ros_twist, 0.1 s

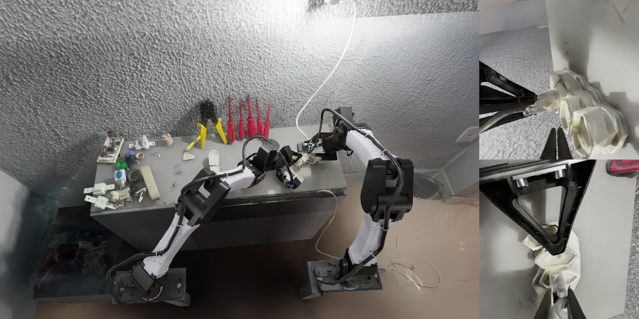R 433 -265 73, 28 35 -89, 94 6 32, 13. L 432 -214 54, 36 -87 -34, 3 37 -93, 0. Camera -113 31 996, 50 -2 -87, -5 -100 -1

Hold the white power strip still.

right_twist: {linear: {x: 0.005, y: -0.005, z: -0.004}, angular: {x: -0.02, y: 0.00, z: 0.03}}
right_gripper: {position: 0.000}
left_twist: {linear: {x: 0.004, y: -0.005, z: -0.030}, angular: {x: 0.00, y: 0.00, z: 0.00}}
left_gripper: {position: 0.000}
